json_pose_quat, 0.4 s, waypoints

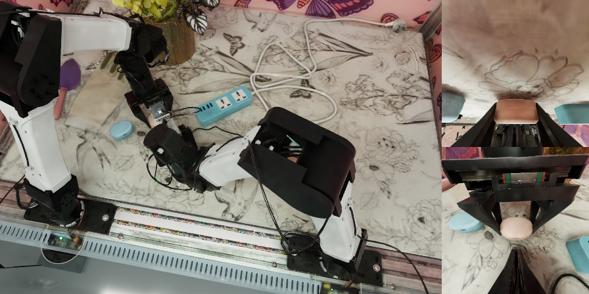R 232 133 24, 66 52 -54, 61 -79 0, 7. L 273 164 20, -30 -27 -92, 65 -76 1, 58. Camera -102 -69 700, 43 7 -90, 17 -98 0
{"right": {"position": [0.232, 0.133, 0.024], "rotation": [0.155, -0.830, -0.285, -0.453], "gripper": 0.007}, "left": {"position": [0.273, 0.164, 0.020], "rotation": [0.075, 0.919, 0.336, -0.190], "gripper": 0.058}}

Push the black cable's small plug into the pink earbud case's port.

{"right": {"position": [0.233, 0.132, 0.027], "rotation": [0.153, -0.830, -0.283, -0.455], "gripper": 0.000}, "left": {"gripper": 0.017}}
